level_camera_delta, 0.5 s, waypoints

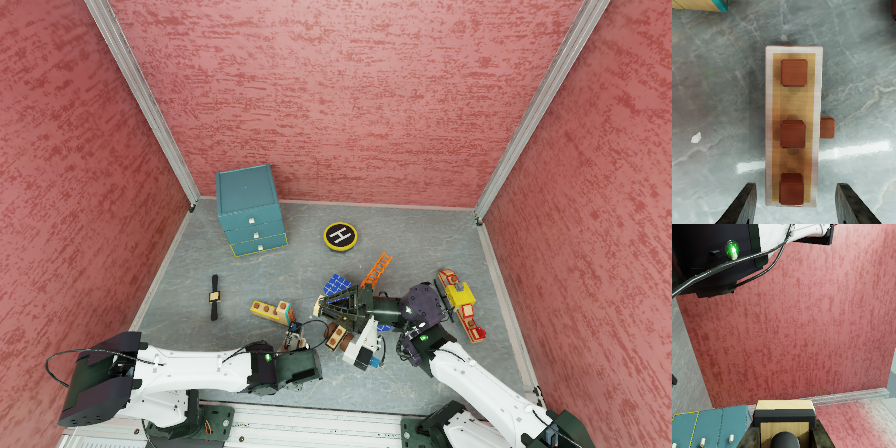R -19 572 257, -99 -10 3, 10 -99 6, 30. L -112 849 210, 9 94 33, 97 -1 -23, 49. Camera 896, 1 77 64, 100 -1 0

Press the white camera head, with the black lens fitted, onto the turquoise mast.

R500500500501500500470 L496523502499500501501
